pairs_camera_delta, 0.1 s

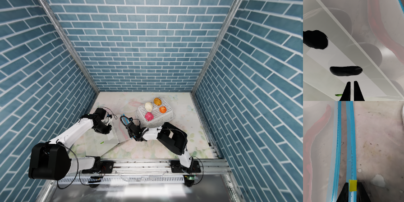R -173 251 812, -47 9 88, 83 -29 47, 15. L -350 250 741, 5 59 80, 99 10 -13, 6. Camera 801, 1 -64 -77

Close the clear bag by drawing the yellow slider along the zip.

R: position x=-16 y=-20 z=+13 rotation rx=-0.2 ry=-0.1 rz=-0.4 grip=-6 | L: position x=-4 y=+17 z=+9 rotation rx=-2.5 ry=-0.7 rz=+0.6 grip=-1
